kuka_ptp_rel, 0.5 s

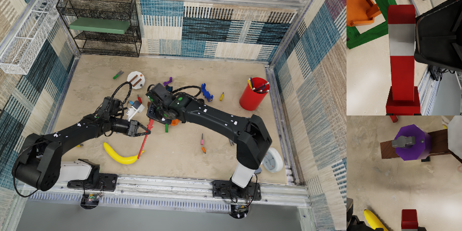R joints 56 99 82 -40 3 66, 254 63 169, 33 43 -84, -10 -87 -49, 29. L joints -19 70 30 -13 57 -14, 194 88 125, 2 -90 -44, -42 -40 81, 14. Camera -184 -28 946, 49 1 -87, 6 -100 2

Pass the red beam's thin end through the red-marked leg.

R: PTP_REL {A1 0.18, A2 0.04, A3 0.11, A4 -0.05, A5 -0.06, A6 0.21}
R: GRIP(29.0)
L: PTP_REL {A1 -0.02, A2 0.13, A3 0.42, A4 -0.83, A5 -0.43, A6 0.21}
L: GRIP(0.0)
